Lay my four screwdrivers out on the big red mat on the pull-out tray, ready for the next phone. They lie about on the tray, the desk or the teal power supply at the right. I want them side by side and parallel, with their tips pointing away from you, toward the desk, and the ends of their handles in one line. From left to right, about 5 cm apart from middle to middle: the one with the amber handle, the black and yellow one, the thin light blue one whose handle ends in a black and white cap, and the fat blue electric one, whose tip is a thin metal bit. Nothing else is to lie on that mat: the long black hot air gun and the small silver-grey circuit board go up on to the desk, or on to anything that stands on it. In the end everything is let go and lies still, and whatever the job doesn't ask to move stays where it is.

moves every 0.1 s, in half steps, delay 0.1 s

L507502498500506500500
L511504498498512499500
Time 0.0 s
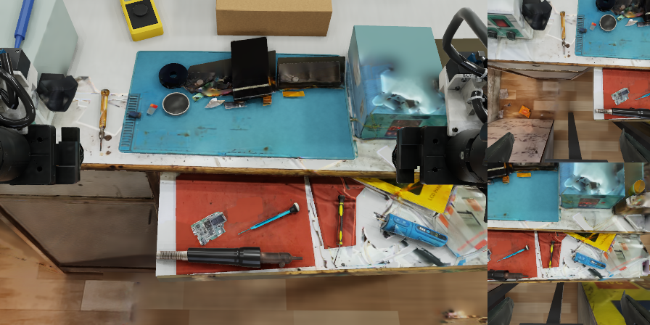C563 R561632320500589546600499502092 L435632319501589546600499499092

L542530490496540501500
L574554484493568502500
L614592478492606504500
L635610474497630503500
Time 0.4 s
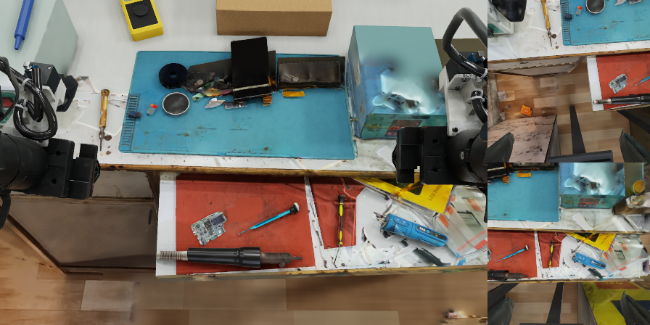C563 R561632320500589546600499502092 L444642317512592537596498473092

L648630467496646505484
L652638463498652506484
L648636462500650506472
L639638463499646508479
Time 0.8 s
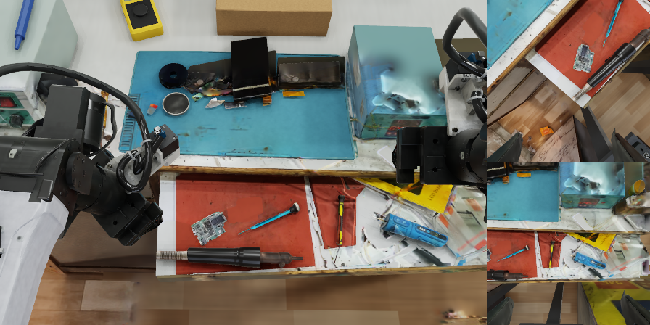C563 R561632320500589546600499502092 L465663312528594519560498420071

L609612469500620506483
L582586474501594503492
L548544485505560498500
L527520491503536497500
